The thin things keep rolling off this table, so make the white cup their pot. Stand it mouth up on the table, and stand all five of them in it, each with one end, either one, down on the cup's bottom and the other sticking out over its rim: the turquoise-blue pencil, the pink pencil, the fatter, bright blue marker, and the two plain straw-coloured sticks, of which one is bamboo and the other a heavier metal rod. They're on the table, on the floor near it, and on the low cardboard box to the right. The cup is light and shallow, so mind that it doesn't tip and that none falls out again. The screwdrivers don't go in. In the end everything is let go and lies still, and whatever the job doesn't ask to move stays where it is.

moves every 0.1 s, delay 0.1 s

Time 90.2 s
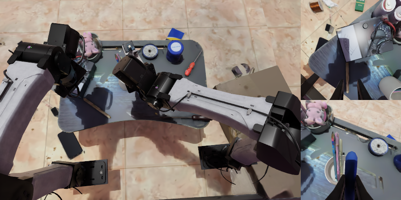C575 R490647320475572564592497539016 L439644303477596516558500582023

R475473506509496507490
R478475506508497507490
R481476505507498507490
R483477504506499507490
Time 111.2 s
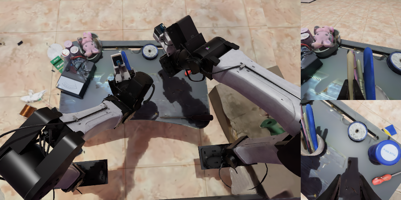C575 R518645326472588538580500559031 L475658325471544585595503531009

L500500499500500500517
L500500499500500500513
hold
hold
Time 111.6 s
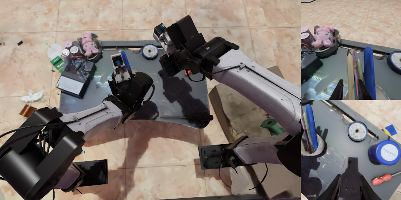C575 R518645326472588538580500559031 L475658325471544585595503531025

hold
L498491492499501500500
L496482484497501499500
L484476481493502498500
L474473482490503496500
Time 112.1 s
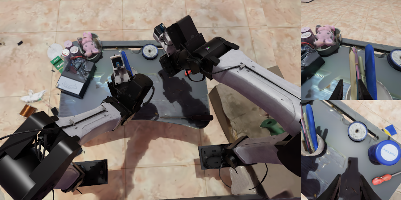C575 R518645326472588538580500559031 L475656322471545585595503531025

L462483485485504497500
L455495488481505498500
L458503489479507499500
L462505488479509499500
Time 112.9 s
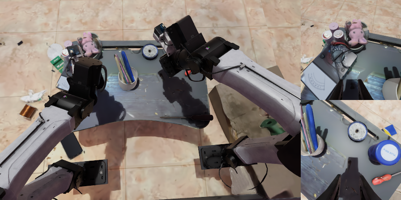C575 R518645326472588538580500559031 L447649317476569569596503529025

L472490494484513494500
L485493493488512495500
L489494493489511496500
L490495494490510496500
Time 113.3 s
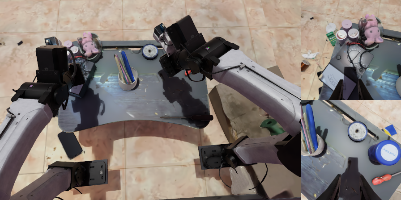C575 R518645326472588538580500559031 L435646316483579559597503525025

L488494496491509496500
L487495497493507497500
L492497497493507497500
L495496498495506497500
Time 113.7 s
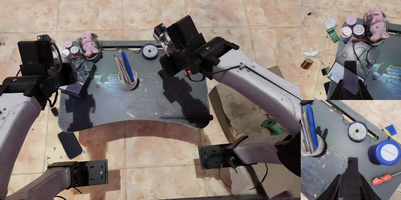C575 R518645326472588538580500559031 L430646315486584553598503521025

L495494499496505497500
L495494499497505497500
L494494500497504497500
L494494500497504498500
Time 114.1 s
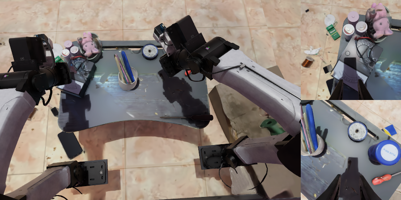C575 R518645326472588538580500559031 L428646314489586549598502518025

L497494501498504498500
L500494501499503498500
L501494501500503498500
L501494501500502498500
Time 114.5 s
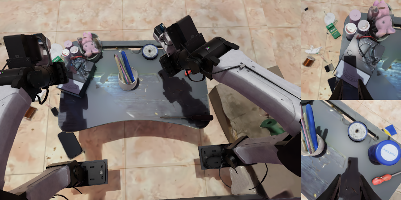C575 R518645326472588538580500559031 L426645314490587547598502517025

L501494502
L501494502
L501495502
L501498501
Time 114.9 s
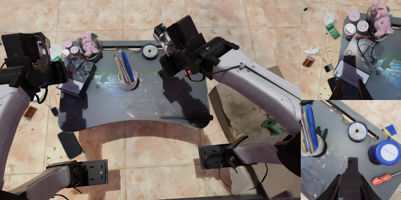C575 R518645326472588538580500559031 L426645314491588547599502516025

hold
hold
hold
hold
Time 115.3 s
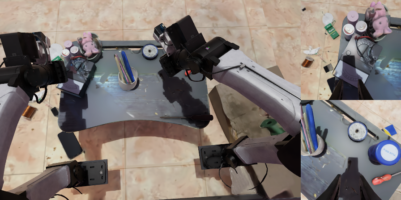C575 R518645326472588538580500559031 L427644314492588547599500515025

hold
hold
hold
hold
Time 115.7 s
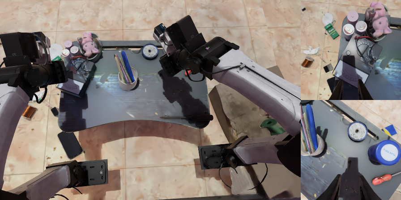C575 R518645326472588538580500559031 L427644315492588547599500515025

hold
hold
hold
hold
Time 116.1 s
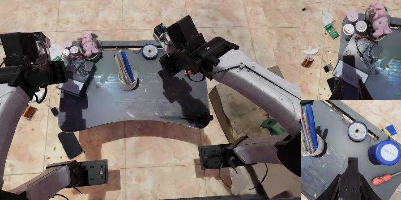C575 R518645326472588538580500559031 L427644315492588547599500515025

hold
hold
hold
hold
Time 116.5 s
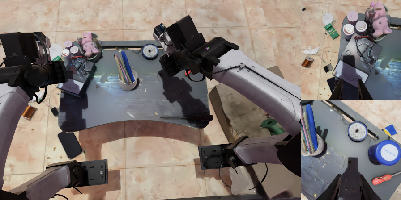C575 R518645326472588538580500559031 L427644315492588547599500515025

done
